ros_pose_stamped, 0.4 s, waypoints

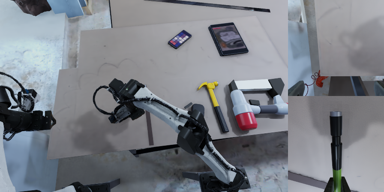R 330 67 59, 1 5 -100, 89 45 3, 10. L 280 420 197, 19 0 -98, 0 -100 0, 92. Camera 80 26 791, 42 -2 -91, -10 -100 -2
right_pose: {position: {x: 0.3303, y: 0.0674, z: 0.0594}, orientation: {x: -0.522, y: -0.853, z: -0.022, w: 0.008}}
right_gripper: {position: 0.0096}
left_pose: {position: {x: 0.2795, y: 0.4203, z: 0.1968}, orientation: {x: 0.995, y: 0.000, z: 0.097, w: 0.001}}
left_gripper: {position: 0.0920}

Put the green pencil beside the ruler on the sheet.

right_pose: {position: {x: 0.3042, y: 0.0971, z: 0.0823}, orientation: {x: -0.331, y: -0.942, z: -0.052, w: 0.003}}
right_gripper: {position: 0.0000}
left_pose: {position: {x: 0.2795, y: 0.4202, z: 0.1969}, orientation: {x: 0.995, y: 0.000, z: 0.097, w: 0.001}}
left_gripper: {position: 0.0925}
